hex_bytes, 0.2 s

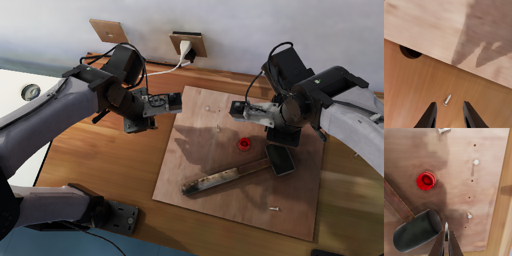R 125 616 201, -11 99 10, 26 -7 96, 7. L -172 649 248, 25 97 5, 12 2 -99, 35. Camera 709, -10 94 32, 99 11 0

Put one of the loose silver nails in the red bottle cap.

9057CD80C8026FB6CEFFF7607D97F879E8B9971A18
